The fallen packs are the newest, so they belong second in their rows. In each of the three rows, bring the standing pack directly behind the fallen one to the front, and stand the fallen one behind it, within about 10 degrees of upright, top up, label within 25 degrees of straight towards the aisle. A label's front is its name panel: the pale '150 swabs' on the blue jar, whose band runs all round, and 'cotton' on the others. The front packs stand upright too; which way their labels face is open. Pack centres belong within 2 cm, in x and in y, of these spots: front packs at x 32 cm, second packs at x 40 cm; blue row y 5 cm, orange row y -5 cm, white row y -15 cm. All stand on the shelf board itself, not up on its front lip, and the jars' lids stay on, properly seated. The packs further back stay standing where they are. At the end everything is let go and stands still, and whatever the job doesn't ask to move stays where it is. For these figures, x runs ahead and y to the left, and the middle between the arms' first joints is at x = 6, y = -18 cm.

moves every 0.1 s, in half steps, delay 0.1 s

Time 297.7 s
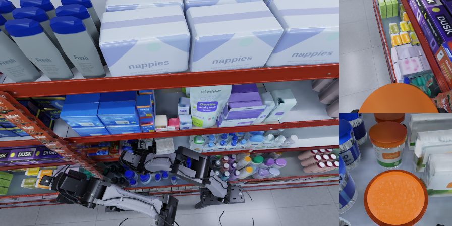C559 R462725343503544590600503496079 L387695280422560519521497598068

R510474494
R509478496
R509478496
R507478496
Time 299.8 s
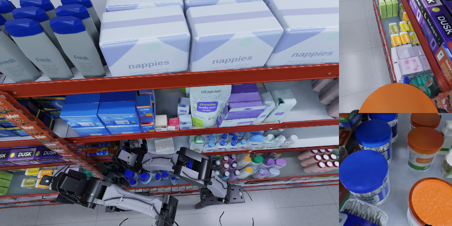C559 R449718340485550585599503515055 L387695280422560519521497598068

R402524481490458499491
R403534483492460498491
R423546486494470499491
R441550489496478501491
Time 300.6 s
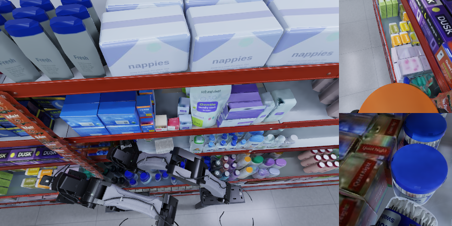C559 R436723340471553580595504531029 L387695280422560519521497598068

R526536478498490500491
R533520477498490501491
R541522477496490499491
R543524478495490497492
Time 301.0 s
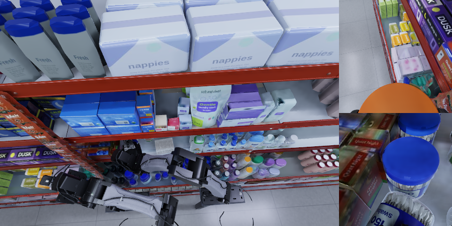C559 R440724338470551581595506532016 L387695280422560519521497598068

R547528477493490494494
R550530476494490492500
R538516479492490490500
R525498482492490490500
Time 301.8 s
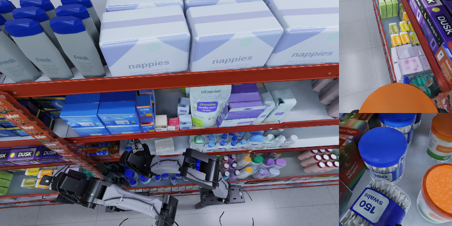C559 R451722335472554579595503532006 L387695280422560519521497598068

R494512474474526514507
R489518470473528516507
R492534465475526510523
R495546462476524506519
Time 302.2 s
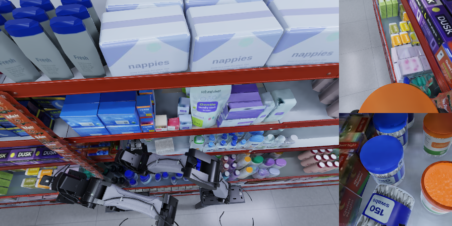C559 R449717333476559577597517517021 L387695280422560519521497598068

R501546463476524504528
R501540463478524505519
R499536463478524505529
R499536463481522503520
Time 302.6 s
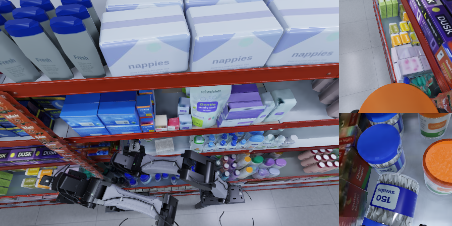C559 R447717330480564574597525504059 L387695280422560519521497598068

R504538468484516500510
R505538472486512497519
R500534475488508497519
R492530475490506499510
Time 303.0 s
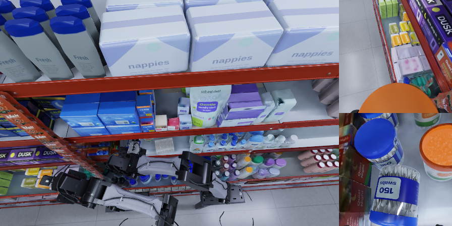C559 R447717328484566573595530494086 L387695280422560519521497598068

R490528475490504499500
R490530475490502498500
R495534480491500494500
R499536481492498492500
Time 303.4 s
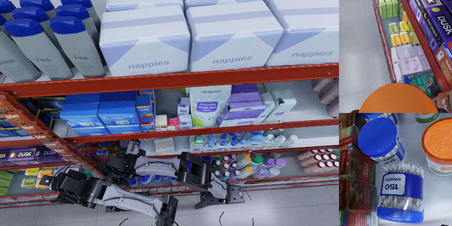C559 R445716327483566573594534491087 L387695280422560519521497598068

R500538484492498490500
R500538484492496490500
R498536483492496490500
R498536483492496492500
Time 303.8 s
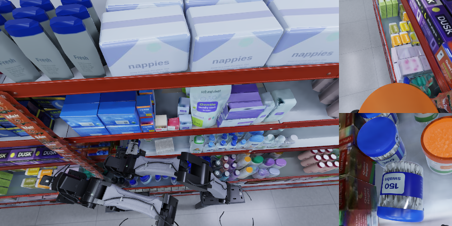C559 R445716327484567573594533491087 L387695280422560519521497598068

R498536483492496492500
R498536483494496492500
R498536483494496492500
R498536483494496492500
R498536483494496492500
R498536483494496492500
R498534485494496492500
R501524490494498492500
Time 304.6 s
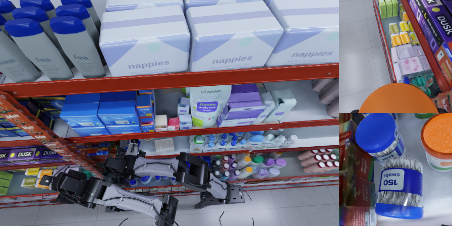C559 R445718325484568572594532491087 L387695280422560519521497598068

R503514497497498495500
R502504499
hold
hold
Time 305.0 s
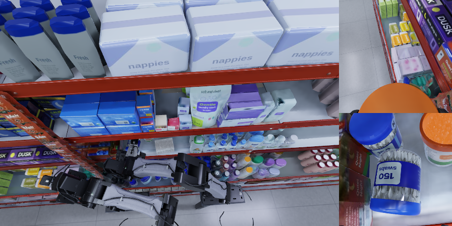C559 R445720325485569571595530491087 L387695280422560519521497598068

R487514509496498507500
R475528518492494515500
R475546527492494515500
R479558534493494513500
R487560542494496509500
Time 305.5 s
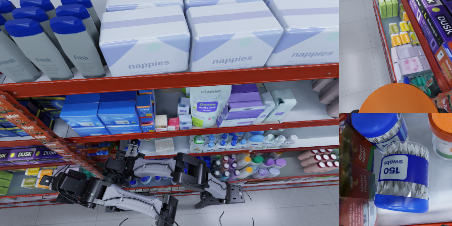C559 R442725325480571568594534492087 L387695280422560519521497598068

R489554543496498507500
R490542541499498506500
R490536539
R494534538500498500500
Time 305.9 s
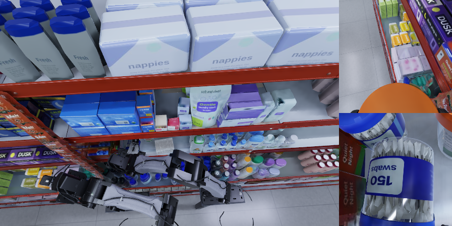C559 R442731329479572566593535491087 L387695280422560519521497598068

R498534539
R498526532
R495512526
R495502519
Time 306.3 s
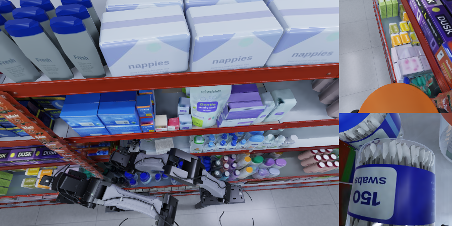C559 R442736332481573565594533490087 L387695280422560519521497598068

R494500517
R496500517503498503495
R496500515503498503495
R496500515503500503491
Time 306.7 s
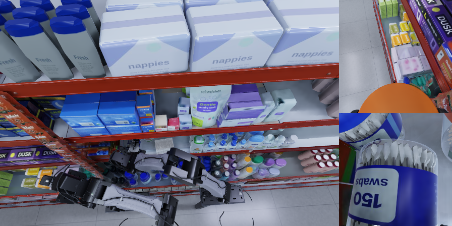C559 R442736333480573565594534491083 L387695280422560519521497598068

R498500516501500502491
R498500516501500502491
R498500516501500502491
R500502516501500502491
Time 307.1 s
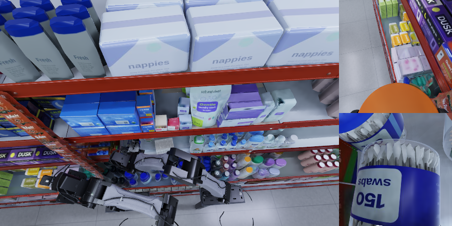C559 R441736333480573565594534491072 L387695280422560519521497598068

R500502516501500502495
R500502516501500502495
R506484510502500499495
R514468503501500496506
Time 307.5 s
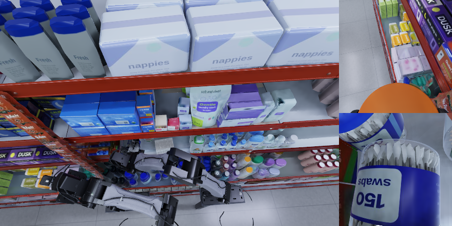C559 R441736333480573565594534491072 L387695280422560519521497598068

R515454500502496490500
R517438496505492487500
R520432495510484478500
R518424494513478472500
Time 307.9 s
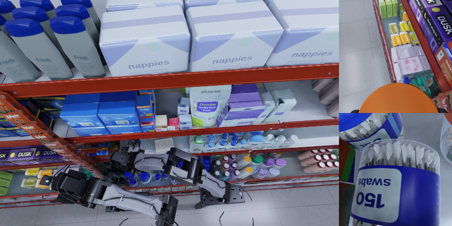C559 R443736332483575564596528493072 L387695280422560519521497598068

R516422496516474469500
R515418500519472466500
R515418498524470465500
R516418496524468463500
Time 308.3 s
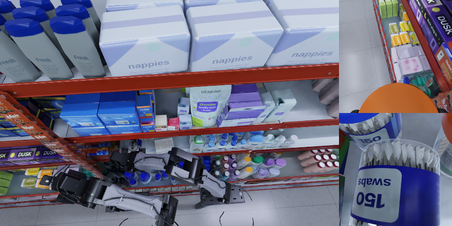C559 R446735331488576564599510507072 L387695280422560519521497598068

R514418495524468463500
R514418495526468463500
R515416498526468463500
R515416498526468463500
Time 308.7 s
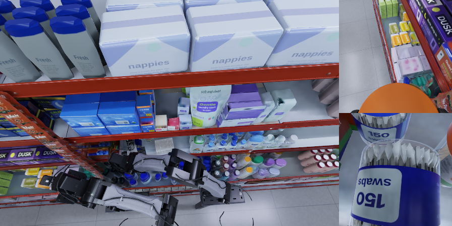C559 R448733329492574566597489523072 L387695280422560519521497598068

R517416496526468463500
R517418496526468463500
R517420496526470463500
R522424495525470461500
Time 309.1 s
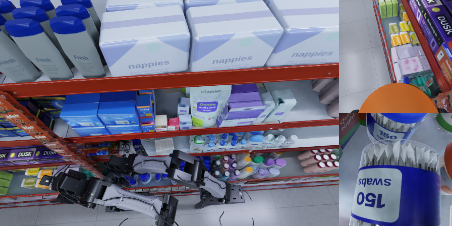C559 R449730328494571570588471537072 L387695280422560519521497598068

R522430493524472463500
R523432491523474467500
R518434494523452444500
R517440496521428417500
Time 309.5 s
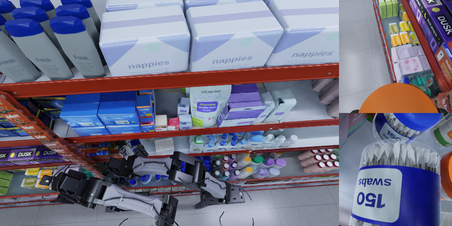C559 R451728327496569573574453549072 L387695280422560519521497598068

R516446500521410396500
R515450500520400383500
R513450499519396379500
R510448501519394377500
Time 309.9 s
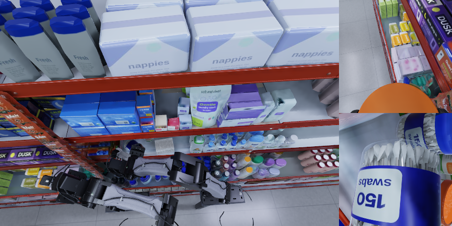C559 R452728326497568573513428568072 L387695280422560519521497598068

R510448501520392375500
R510448501520392375500
R510448501520392375500
R511448499520392375500
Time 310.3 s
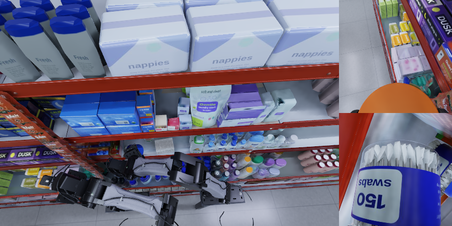C559 R453727327498565576439439551072 L387695280422560519521497598068

R510460494514390372500
R509474490510390366500
R501486496507418401500
R495490503502446436500
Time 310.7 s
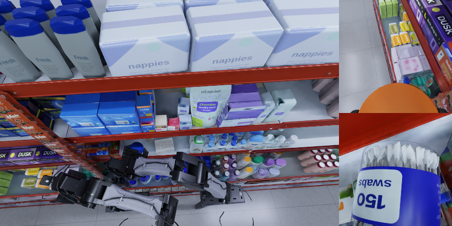C559 R454723328497563578401485508072 L387695280422560519521497598068

R490492508501470465500
R488492507501484482500
R484492513502492492500
R486494515
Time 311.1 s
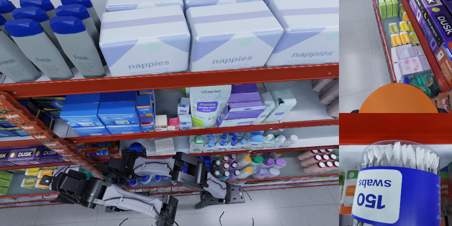C559 R452723329496563577400499495072 L387695280422560519521497598068

R487492519
R488494522
R488496522
R490496516
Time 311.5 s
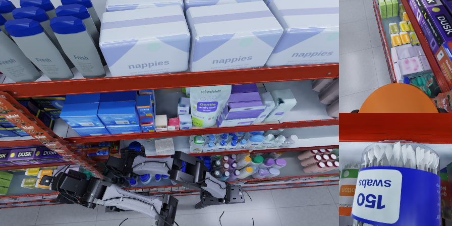C559 R451723331496563577400501495072 L387695280422560519521497598068

R491496512
R494494509
R494494507
R494494507
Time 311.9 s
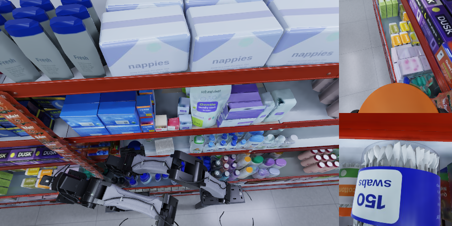C559 R451724331496563577400501495072 L387695280422560519521497598068

R494494507
R494494507
R494494507
R497494505
R497494505
R497494503
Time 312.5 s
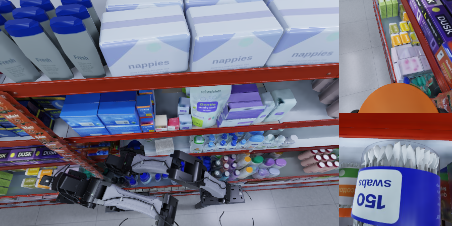C559 R450724332497563577400501495072 L387695280422560519521497598068

R498494501
R498494501
R498494501
R498494501
R498494501
R498494501
R498494501
R498494501
R498496501
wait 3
R503506513500504494500
R506516526499508487500
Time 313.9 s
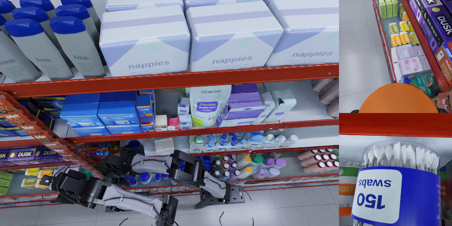C559 R450723332496563577400500495072 L387695280422560519521497598068

R508526525498508485500
R520534518496508483500
R526528503498504483515
R522514495499502487515
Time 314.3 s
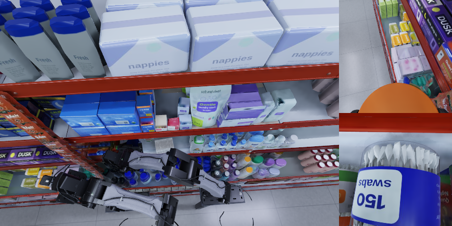C559 R448726337500564577400502498075 L387695280422560519521497598068

R518506494498502491509
R518506494500502492500
R518506494500502492500
R518506494500502492500
R527490474499504487500
R534476455498506485500
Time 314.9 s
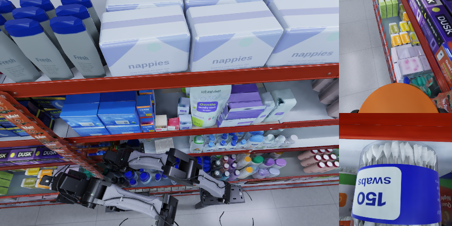C559 R449727336501564577400504498086 L387695280422560519521497598068

R521456441499504489500
R505442433503500497500
R504452445504528534500
R513466466505558567500
